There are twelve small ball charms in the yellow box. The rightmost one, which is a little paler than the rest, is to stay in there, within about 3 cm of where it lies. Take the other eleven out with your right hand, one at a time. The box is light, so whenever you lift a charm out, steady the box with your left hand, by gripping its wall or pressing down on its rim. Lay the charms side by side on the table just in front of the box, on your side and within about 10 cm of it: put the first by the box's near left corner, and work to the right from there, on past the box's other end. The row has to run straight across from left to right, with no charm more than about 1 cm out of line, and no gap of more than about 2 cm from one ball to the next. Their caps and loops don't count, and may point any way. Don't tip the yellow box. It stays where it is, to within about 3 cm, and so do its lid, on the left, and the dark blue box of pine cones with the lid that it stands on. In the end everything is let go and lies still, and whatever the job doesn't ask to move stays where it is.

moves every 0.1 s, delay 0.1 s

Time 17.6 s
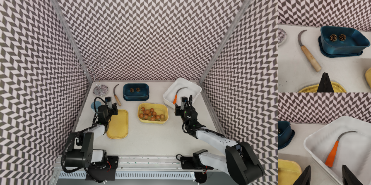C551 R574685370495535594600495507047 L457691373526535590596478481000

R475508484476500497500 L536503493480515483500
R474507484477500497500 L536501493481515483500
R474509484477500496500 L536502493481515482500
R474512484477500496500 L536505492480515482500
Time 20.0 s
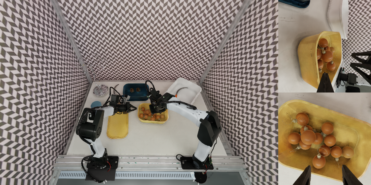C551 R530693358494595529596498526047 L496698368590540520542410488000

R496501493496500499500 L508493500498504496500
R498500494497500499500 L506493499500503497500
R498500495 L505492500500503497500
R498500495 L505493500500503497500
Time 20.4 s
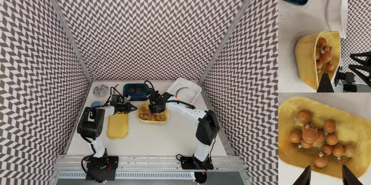C551 R530693357494596527596499527047 L497698368591539518541409490000

R498499496 L505493500500503497500
R498500496 L504495500500502498500
R499500498 L503498499
hold
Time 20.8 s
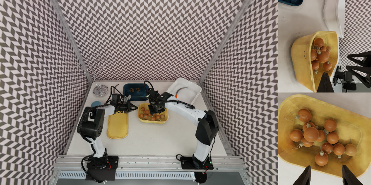C551 R529693356494596526596499527047 L498696368592537516539409488000

hold
hold
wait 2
R497500502 L504499486
R496501503 L509498474
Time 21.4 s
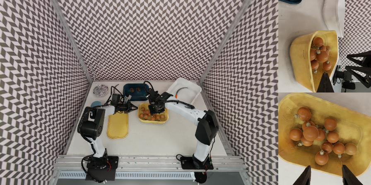C551 R529693356495597525596498527047 L498696367592536516538408489000

R496501503 L509498473
R496502502 L504498484
R495502503 L498499500504497500500
R494502503 L495506503504497501500
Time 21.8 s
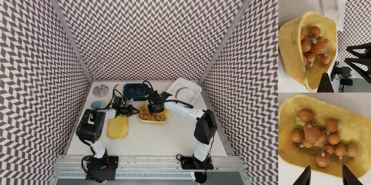C551 R528693357494597525596499527047 L502697360593536512537408490000

R494502504 L494510501503497501500
R494503504 L494514501502497502500
R494502504 L494516500501497502500
R494503504 L494516501500497502500
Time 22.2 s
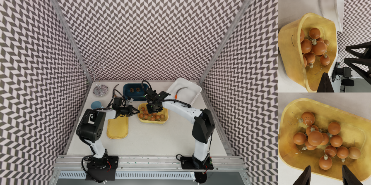C551 R526694358494597525596499527047 L502697360593535513536408488000

R494503503500499500500 L493515501501497502500
R494503504500498500500 L494514501501497502500
R493503504500497500500 L494514501501497502500
R492503505500496500500 L496514501501497502500
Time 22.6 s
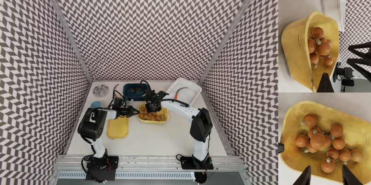C551 R524695359494597525596499527047 L502700360593535512536408488000

R492503505500495500500 L497514502501497502500
R492503504500494499500 L498515501501497502500
R492503504500494499500 L499515501501497502500
R494502503500495499500 L498512501500497502500
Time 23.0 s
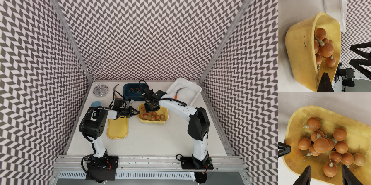C551 R521696361493597525596499529047 L502702361593534513536407488000

R494503502500495499500 L498512500500497502500
R494503502500495499500 L499512499499497503500
R495503502500495499500 L498512498499497503500
R497502501500496500500 L498512497498497503500
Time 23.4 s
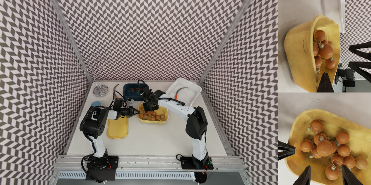C551 R519696362493597525595499532047 L502702362593533514535407486000

L497512497498497503500
L497513497498497503500
L496513497498497503500
L496512497498497504500
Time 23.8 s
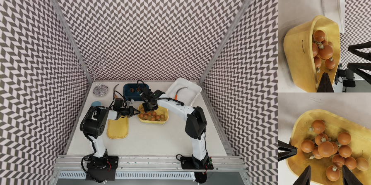C551 R519697362492597524594499534047 L503702362593533514535407485000

L497512497497498504500
L497512496496498503500
L497511497496498503500
L497511497496498503500
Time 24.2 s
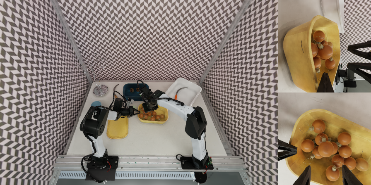C551 R519697362492597524594499535047 L502702362594532515534407484000

L497511497495498503500
L497511497495498503500
L497511497495498503500
L497511497495498503500
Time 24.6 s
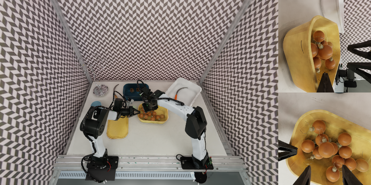C551 R519697362492597525594499535047 L502702361594532515534407484000

L497511496495498503500
L497511497495498503500
L497511497495498503500
R500510502500501500507 L497511497495498504500
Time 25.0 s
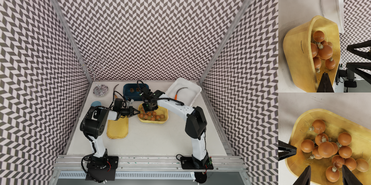C551 R519697362492597524593499535047 L502702361594532515534407483000

R499520504500501500507 L497511497495498504500
R499519504 L497511497495498503500
R497520506 L497511497496498503500
R497520508 L497511497496498503500
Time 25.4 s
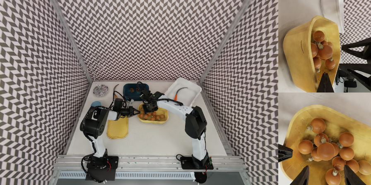C551 R519701362492597524593499535052 L502702361594532515534407483000

R497524507 L497511497495498503500
R499524506 L497511497495498504500
R499518505 L497511497495498504500
R499514505 L497511497495498503500
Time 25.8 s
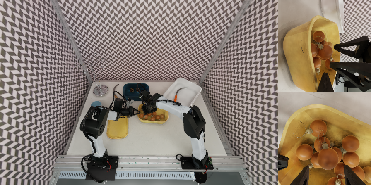C551 R518706363492597525594499535052 L502702361594532515534408483000

R499513505 L497511497495498503500
R499515505 L497511497495498503500
R500517505 L497511497495498504500
R500518504 L497511497495498504500
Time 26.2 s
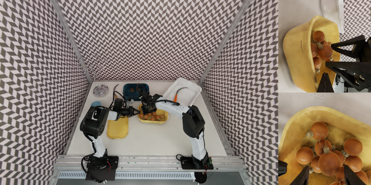C551 R517708364491596525594500535052 L502702361594532515534408483000

R501515503 L497511497495498503500
R502511503 L497511497495498503500
R502509503 L497511497495498503500
R502508502 L497511497495498504500
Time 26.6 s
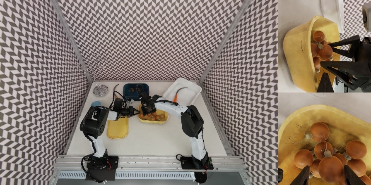C551 R517710364491596525593500535052 L502702361594532515534408483000

R502508502 L497511497495498504500
R503508502 L497511497495498503500
R502507501 L497511497495498503500
R502504501 L497511497495498503500
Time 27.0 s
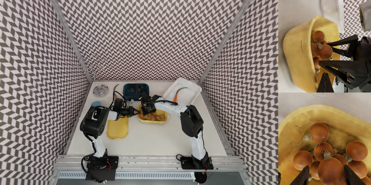C551 R517711365491597525594499535052 L502702361594532515534408483000

L497511497495498504500
L497511497495498504500
L497511497495498503500
L497511497495498503500
L497511497495498503500
L497511497495498504500
R500499500500500500495 L497511497495498504500
R500499500500500500495 L497511497495498503500
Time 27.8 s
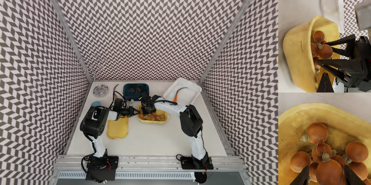C551 R517712365492597524594499535052 L502702361594532515534408483000

R500499500500500500491 L497511497495498503500
R500499500500500500491 L497511497495498503500
R500499500500500500491 L497511497495498504500
R500500500500500500491 L497511497495498504500
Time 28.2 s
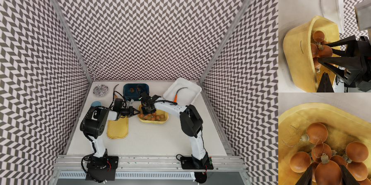C551 R517712365492597524594499535042 L502702361594532515534408483000

R500499500500500500491 L497511497495498503500
R500499500500500500491 L497511497495498503500
R500500500500500500491 L497511497495498503500
R500499500500500500495 L497511497495498504500
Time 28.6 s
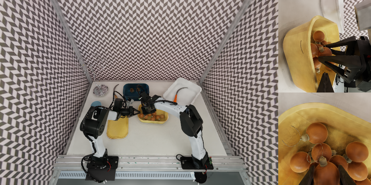C551 R517712365492597524594499535035 L502702361594532515534408483000

R500499500500500500495 L497511497495498504500
R501485496500500500495 L497511497495498503500
R502471492500499500506 L497511497495498503500
R500454478502498501500 L497511497495498503500
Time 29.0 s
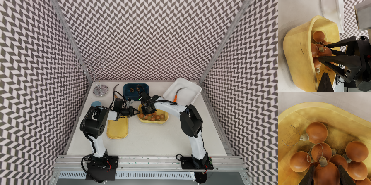C551 R518712364493597523594498535035 L502702361594532515534408483000

R497439467504496502500 L497511497495498504500
R491443457506496503500 L497511497495498504500
R487458451506496503500 L497511497495498503500
R488478451504497501500 L497511497495498503500
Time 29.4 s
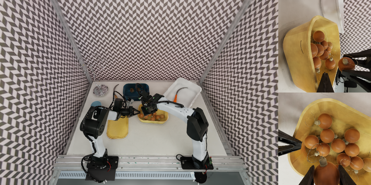C551 R516698356489596526592500540035 L502702361594532515534408483000

R495493463 L497511497495498503500
R494496467503501500500 L497511497495498504500
R492493466504501501500 L497511497495498504500
R489490459506500503500 L497511497495498503500
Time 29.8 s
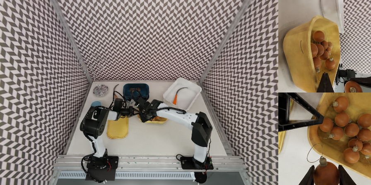C551 R512697343490596525590498544035 L502702361594532515534408483000

R488487468506500504500 L497511497495498503500
R487492470506501504500 L497511497495498503500
R485496472506502504500 L497511497495498504500
R483502466506501504500 L497511497495498504500
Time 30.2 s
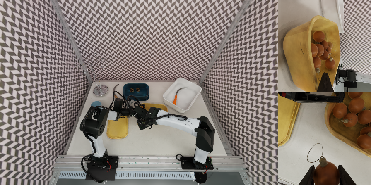C551 R508697331488596527588498547035 L502702361594532515534407483000

R486499472506501504500 L497511497495498503500
R487508488506501505500 L497511497495498503500
R487518502507501506500 L498511497495498503500
R486529507507501505500 L497511497495498504500
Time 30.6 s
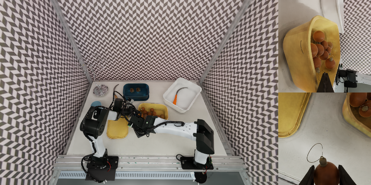C551 R504701322487595528587497549035 L502702361594532515534407483000

R486523506506500504500 L497511497495498504500
R485524508505499504500 L497511497495498504500
R487522510505499504500 L497511497495498503500
R490522510505499503500 L497511497495498503500
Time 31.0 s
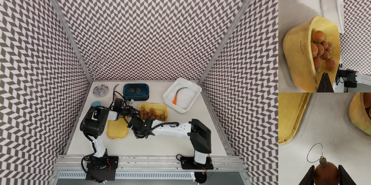C551 R501709324484594531587499549035 L502702361594532515534407483000

R492521511505499502500 L497511497495498503500
R494515509504499502500 L497511497495498504500
R495511509504499501500 L497511497495498504500
R496510509504500501500 L497511497495498503500
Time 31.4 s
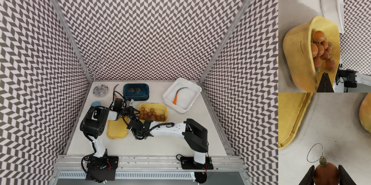C551 R499715325482593532586499551035 L502702361594532515534407483000

R497511508503500501500 L497511497495498503500
R498511507 L497511497495498503500
R499511507 L497511497495498504500
R499512506 L497511497495498504500
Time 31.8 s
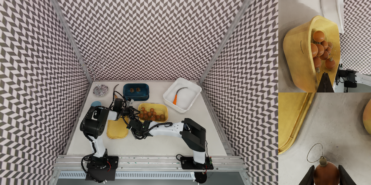C551 R498717327481593532586500552035 L502702361594532515534407483000

R499511505 L497511497495498503500
R501508504 L497511497495498503500
R501505503 L497511497495498503500
R502504503 L497511497495498504500
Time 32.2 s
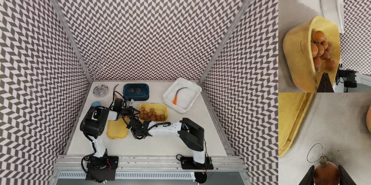C551 R497719328481593533586500552035 L502702361594532515534407483000

R502504502 L497511497495498504500
R502504502 L497511497495498503500
R502503502 L497510497495498503500
R501501502 L497511497495498503500
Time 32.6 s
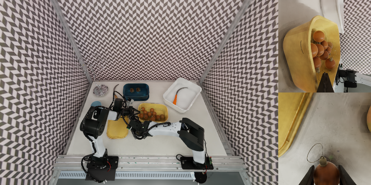C551 R497720328481592533586500552035 L502702361594532515534407483000

R500501502 L497511497495498504500
L497511497495498504500
L497511497495498503500
L497511497495498503500
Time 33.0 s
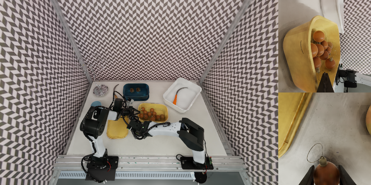C551 R497720328481592534586499551035 L502702361594532515534407483000

L497511497495498503500
L497511497495498504500
R500499499500500499523 L497511497495498504500
R501499499500500499523 L497511497495498503500
R503487495500500500515 L497511497496498503500
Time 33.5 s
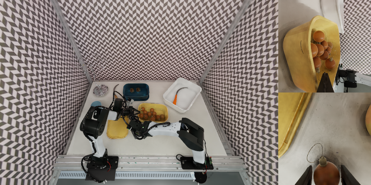C551 R498720328481592534586499551050 L502702361594532515534407483000

R506474490 L498511497496498503500
R512454485495506500500 L497511497495498504500
R515434481491511502500 L497511497495498504500
R522424490487516504500 L497511497495498504500
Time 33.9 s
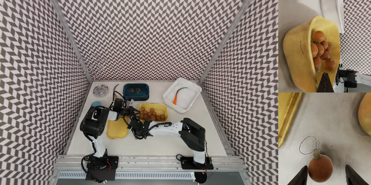C551 R501717327485593533587496549057 L502702361594532515534407483000

R533426498483519505500 L498511497495498503500
R542451508482518502500 L498511497495498503500
R546471517482517500500 L497511497495498503500
R541484516483514500500 L497511497495498504500
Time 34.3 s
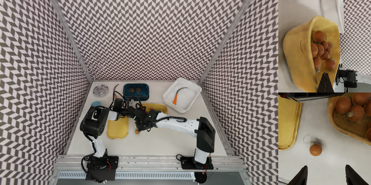C551 R508698331486596525594505533057 L502702361594532515534407483000

R525487506487508501500 L497511497495498504500
R520487509488507503500 L497511497495498504500
R518489513488507504500 L497511497495498503500
R519491517488507504500 L497511497495498503500
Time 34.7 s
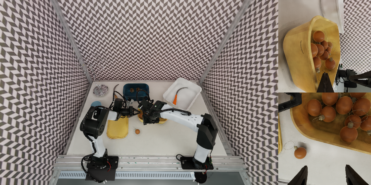C551 R519696338490598515598507519057 L502702361594532515534407483000

R518495517489507503500 L497511497495498504500
R512500510490505502500 L497511497495498504500
R508502505491503502500 L497511497495498504500
R504502502492502503500 L497511497495498503500
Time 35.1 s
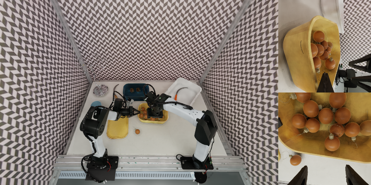C551 R526696346490599509599509509057 L502702361594532515534407483000

R503501502493502503500 L497510497495498503500
R502500503494502503500 L498511497495498503500
R501498503495502503500 L497511497495498504500
R500498502495501503500 L497511497495498504500
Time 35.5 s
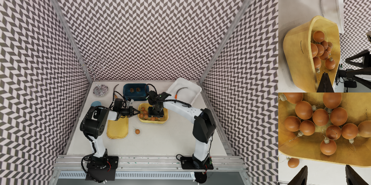C551 R528699348490599504599510504057 L502702361594532515534407483000

R500498502495501503500 L497511497495499504500
R501498502495502503500 L498511497495499503500
R500497500496501502500 L498511497495498503500
R498495498497500502500 L497510497496498504500
